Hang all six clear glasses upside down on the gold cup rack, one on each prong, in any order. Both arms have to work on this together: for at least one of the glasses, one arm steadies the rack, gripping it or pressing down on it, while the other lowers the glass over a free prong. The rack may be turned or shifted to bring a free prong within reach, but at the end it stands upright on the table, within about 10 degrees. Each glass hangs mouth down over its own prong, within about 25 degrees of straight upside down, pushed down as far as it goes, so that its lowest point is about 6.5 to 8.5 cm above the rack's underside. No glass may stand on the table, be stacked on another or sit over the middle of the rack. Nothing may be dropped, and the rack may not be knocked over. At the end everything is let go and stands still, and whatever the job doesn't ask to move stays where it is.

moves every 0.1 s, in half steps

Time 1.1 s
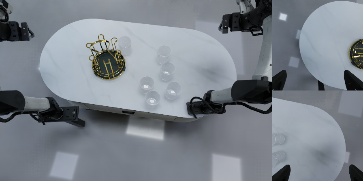C570 R600636372499588548600499505094 L377636365497586551600500506094

R488502501500496500500 L504498501502510499494
R478504502498494501500 L508496500503518497494
R456518505496488501500 L525498502505534495488
R440532508496484501500 L545502505508544492488
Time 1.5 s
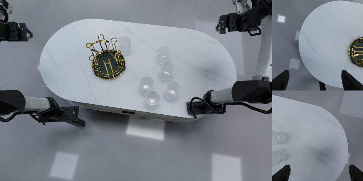C570 R595638372496588546599499510094 L378636365501586552600499499083

R431546512496484501500 L566510505508552492488
R430544517500486500500 L576518507510554491488
R449524518506492498500 L566506507513544494488
R451518519510494499500 L574500507517546493488
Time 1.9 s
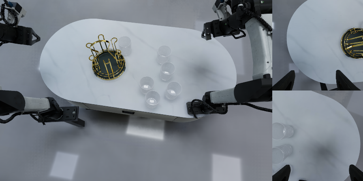C570 R584647373491591540598501521094 L386641366516586549597495478065

R448522522510494499500 L579498510519546493488
R451522519508494500500 L572500508517540493488
R445524521508492500500 L577504509517542493488
R442528524508492500500 L581504509517542493492
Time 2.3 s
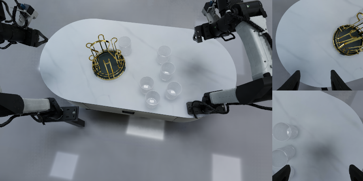C570 R577652374489591539597501526094 L394643367525584548592493462050

R446528523508494500500 L575500509517540493500
R442532524506492500500 L579500508516540492500
R439536527506492500500 L581502509518542491500
R445534525504494501500 L574502507516538492500
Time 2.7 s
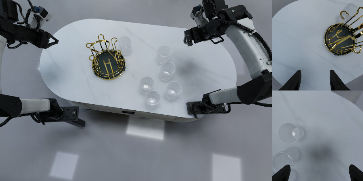C570 R566658375486591538594501534094 L407647368537582544582493444047

R438538525504492501500 L577502509516540492500
R435538528504492501500 L577500511516542492500
R440532524504492501500 L572502508514540490500
R436536523504490501500 L575508509510542491500
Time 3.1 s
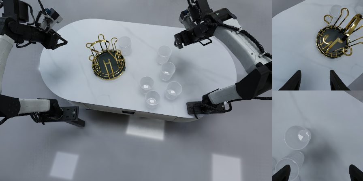C570 R556665377483592536592501540094 L417648369547578541571495430047

R434538524506488500500 L577514511510544491500
R443532519506490500500 L569512509508540492500
R443532519504490499500 L566512507508542492500
R449526520504490501500 L562508506510540491500
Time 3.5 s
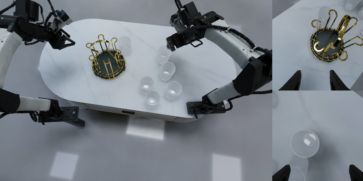C570 R548671378481592534588501547094 L425652370554577534558495418047

R451526519504490501500 L561506504508540492500
R455522516504490501500 L556502502510538489500
R460520513504490501500 L548500500508536490500
R465518509504490501500 L541494499510532489500
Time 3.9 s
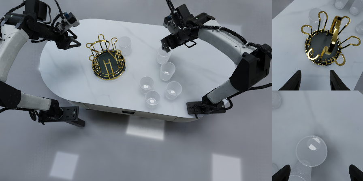C570 R542674379479592533586501551094 L431655371560576526545495411047

R471516508504490501500 L537492500508530492500
R475514507504490499500 L533488500508526492500
R477516506502490499500 L531486500508524492500
R476518504502488499500 L529482499508522490500
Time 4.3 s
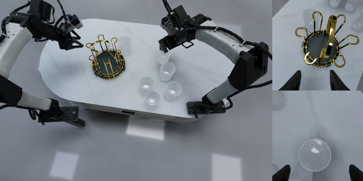C570 R540676380478592533585501553094 L434656371563575521536496407047

R476518504502488499500 L529480499508524490500
R478516502502488499500 L527482499508522490500
R482514503502490499500 L524482498506518490500
R486510502502492499500 L521482494504514491500
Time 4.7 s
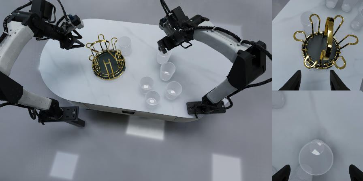C570 R538677380478592533583500555094 L435656372565574519531498405047

R488508501502494499500 L519480493502512493500
R488508501500494500500 L517482495502510493500
R488508501500494500500 L517482493502508493500
R490506501 L515484494500508492500
